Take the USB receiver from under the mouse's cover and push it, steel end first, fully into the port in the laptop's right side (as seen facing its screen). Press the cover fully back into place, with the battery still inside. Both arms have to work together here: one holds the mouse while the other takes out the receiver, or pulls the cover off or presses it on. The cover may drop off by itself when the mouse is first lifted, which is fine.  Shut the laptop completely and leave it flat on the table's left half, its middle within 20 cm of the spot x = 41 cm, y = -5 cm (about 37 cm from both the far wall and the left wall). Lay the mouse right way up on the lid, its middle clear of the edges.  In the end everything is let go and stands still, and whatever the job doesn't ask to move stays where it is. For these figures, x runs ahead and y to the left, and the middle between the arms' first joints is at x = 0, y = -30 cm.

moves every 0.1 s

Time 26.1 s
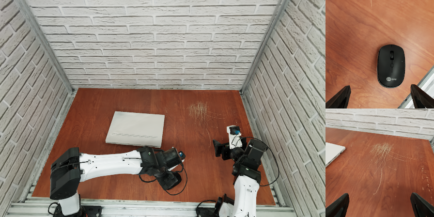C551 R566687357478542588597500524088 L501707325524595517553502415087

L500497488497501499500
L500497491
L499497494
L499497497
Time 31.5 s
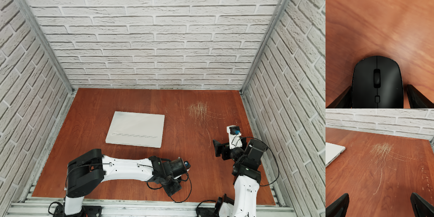C551 R566687357478542588597500524088 L508723322525596514550499413074

L499500501500499500484
L499500500500500500484
L499500500500500500484
L499500500500500500484
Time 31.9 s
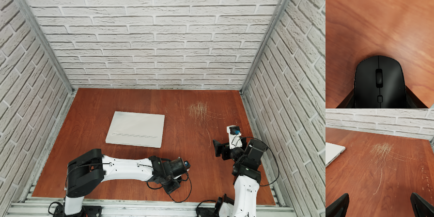C551 R566687357478542588597500524088 L508723322525596514550499413058

L499500500500500500492
L500500500500500500492
L500497500500500500492
L500493500
L499489500
L500485500
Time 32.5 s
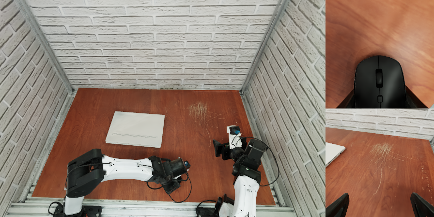C551 R566687357478542588597500524088 L508723322525596514550499413058

L500481500
L501476500
L502473501
L504470502501500497490
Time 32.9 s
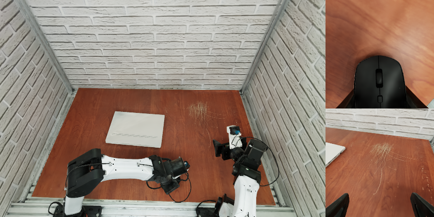C551 R566687357478542588597500524088 L506722321521597512550500413058

L506472502502500496490
L507473502502500495490
L507476502502500495490
L508477502502500495490
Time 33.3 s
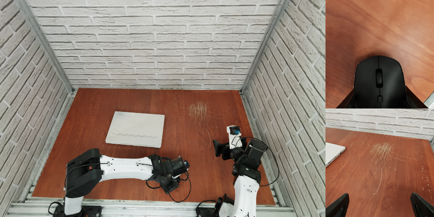C551 R566687357478542588597500524088 L505721321521597512550500413058

L508478502502500495490
L508478502502500495490
L509477502502500495490
L508478502502500495490
L509477502502500495490
L509478502502500495490
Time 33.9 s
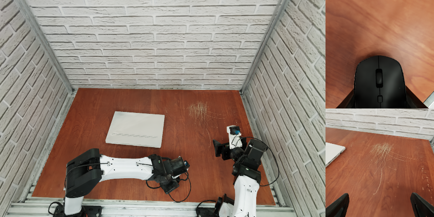C551 R566687357478542588597500524088 L505721321520597512550500413058

L509478502501500495490
L509478502502500494490
L509478502502500494490
L508479502502500495490
L508479502502500495490
L509479502502500495490
L509479502502500495490
L509479502502500494490
L509479502502500494490
L509479502502500495490
L508479502502500495490
L509479502502500494490
L509479502502500494490
L509479502502500495490
L508479502502500495490
L508464502501499494490
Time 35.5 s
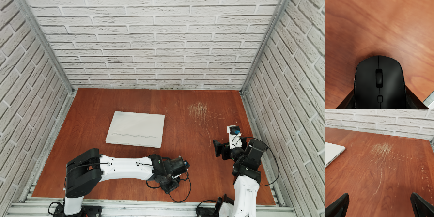C551 R566687357478542588597500524088 L505721321520597512550500413058

L508448503501499494490
L509446503501499494490
L505444510497494490490
L498449515492490488490
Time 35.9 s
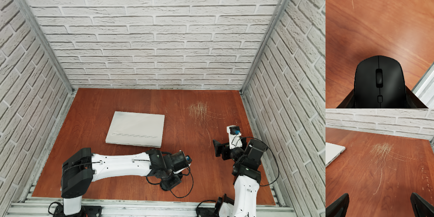C551 R566687357478542588597500524088 L507710323525596511551497414058

L492458520487485487490
L494460522486483485490
L498462519485484483490
L500463516485484483490
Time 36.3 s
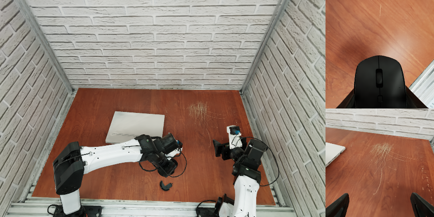C551 R566687357478542588597500524088 L503704332532595504565481426058

L501464515485484482490
L501464516485484481490
R491499500505496496492 L502463516485484481490
R482497500510491492492 L501464517485484481490
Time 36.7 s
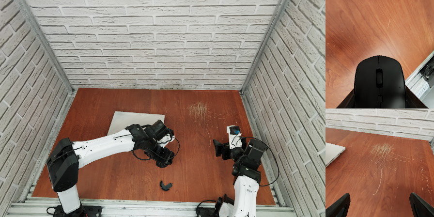C551 R566687357478540589597499525083 L500699339544590497573462444058

R475497500514487489488 L501465516484484481490
R472496500516485487492 L501465516484485481490
R471495501518485486487 L501464516485485480490
R471493502519484485491 L501464516485485480490
